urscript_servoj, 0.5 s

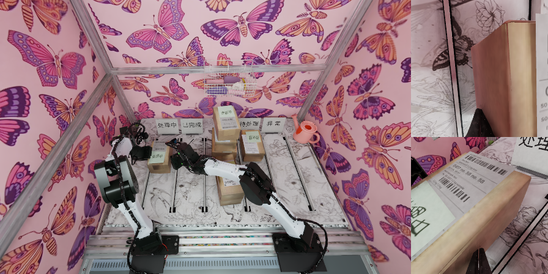R joints 56 145 119 -5 1 15, 393 262 94, 49 69 -53, 70 -67 -23, 0. L joints 19 112 85 -51 20 20, 405 384 82, 28 -28 -92, -8 -96 27, 0. Camera -98 80 887, 62 0 -78, -1 -100 -1
servoj([0.9738, 2.5290, 2.0720, -0.0902, 0.0222, 0.2655]) # right
rq_move(255) # right
servoj([0.3353, 1.9464, 1.4767, -0.8984, 0.3546, 0.3421]) # left
rq_move(255) # left

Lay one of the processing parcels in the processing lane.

servoj([0.9933, 2.5599, 2.0766, 0.0119, -0.0249, 0.2566]) # right
servoj([0.3245, 1.9760, 1.4266, -0.8703, 0.4898, 0.3650]) # left
